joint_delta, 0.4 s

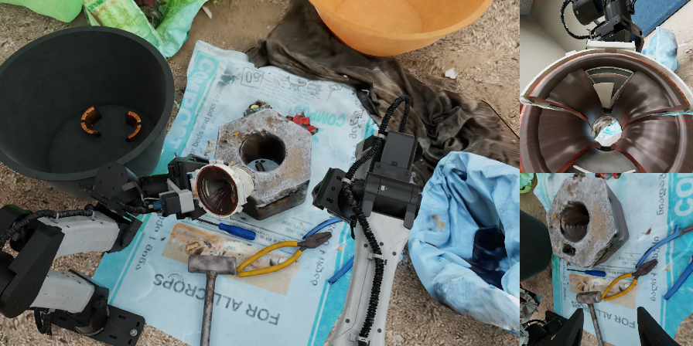R joints 1 77 80 -70 -26 11, 287 -150 236, 34 44 -83, 1 -88 -47, 50. L joints -11 76 16 74 57 30, 261 36 227, 37 -92 13, -66 -36 -66, 60. Camera -134 -162 1051, 46 15 -87, 32 -95 0

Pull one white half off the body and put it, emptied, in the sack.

R525504501549348914501 L500500500500500500459
